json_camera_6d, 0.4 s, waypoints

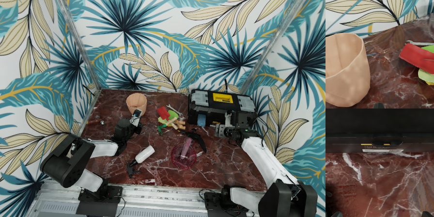R 341 125 789, 8 7 99, 99 14 -9, 76. L -135 56 836, 35 -52 78, 89 45 -10, 0. Camera 817, 3 -63 -77
{"right": {"position": [0.341, 0.125, 0.789], "rotation": [0.142, -0.988, 0.058, 0.987, 0.137, -0.087], "gripper": 0.076}, "left": {"position": [-0.135, 0.056, 0.836], "rotation": [0.302, -0.728, -0.616, 0.889, 0.449, -0.095], "gripper": 0.000}}

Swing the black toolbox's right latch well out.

{"right": {"position": [0.432, 0.144, 0.805], "rotation": [0.077, -0.858, -0.508, 0.991, 0.124, -0.059], "gripper": 0.076}, "left": {"position": [0.031, 0.059, 0.816], "rotation": [0.365, -0.734, -0.573, 0.617, 0.651, -0.442], "gripper": 0.000}}
